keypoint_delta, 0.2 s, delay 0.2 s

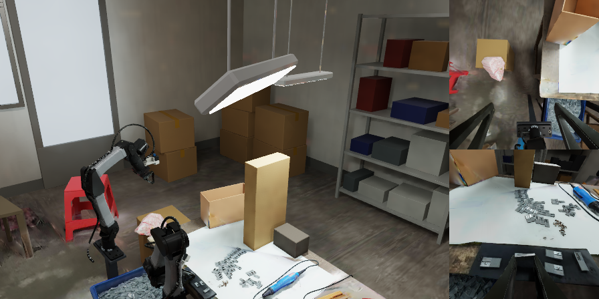R -151 1052 1218, 71 40 58, 66 -9 -75, 27. L -417 793 1673, 34 89 30, 65 1 -76, 93. Camera 1089, 0 35 94, 100 0 0

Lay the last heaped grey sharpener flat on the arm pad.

R498507503508482503500490507 L500500500503500496497500503
